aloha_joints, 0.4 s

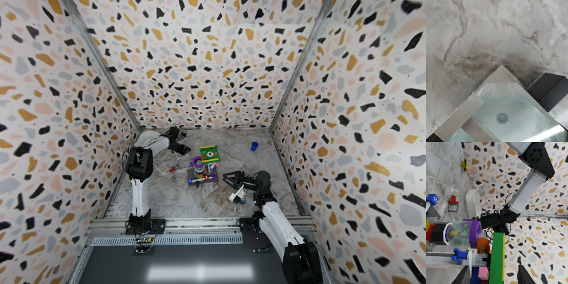R joints 9 42 13 24 -65 -94, 181 -124 221, 28 96 -3, 1 3 100, 45. L joints -13 127 97 -39 4 11, 491 177 42, 34 -16 -93, -42 -91 0, 92. Camera -138 -48 898, 64 -2 -77, -1 -100 1
[-0.226, 2.223, 1.692, -0.676, 0.064, 0.195, 0.98, 0.155, 0.725, 0.219, 0.421, -1.134, -1.632, 0.48]

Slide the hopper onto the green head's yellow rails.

[-0.230, 2.226, 1.691, -0.664, 0.061, 0.197, 0.95, 0.155, 0.725, 0.219, 0.421, -1.134, -1.632, 0.49]
